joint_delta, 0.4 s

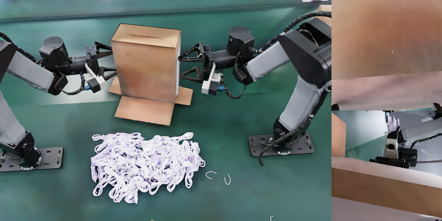R joints 29 101 30 61 -67 -96, 228 -98 144, -11 99 -7, 5 8 100, 86. L joints -25 105 30 66 57 88, 281 116 124, 14 -99 -9, -18 7 -98, 85. Camera -235 -30 809, 43 -1 -90, -6 -100 -2

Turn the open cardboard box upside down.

R505489503489522509499 L487492497501491497501
